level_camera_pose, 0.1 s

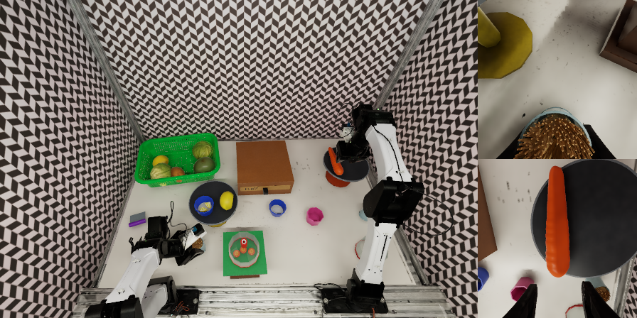R 397 693 556, -1 98 18, 100 1 -1, 44. L -173 855 284, 56 77 32, 51 -1 -86, 48. Camera 892, -1 77 63, 100 2 0
R599673389499598518600501499044 L457714321556577532551499414048

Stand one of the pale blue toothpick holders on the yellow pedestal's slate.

L457708322556576533551500414004
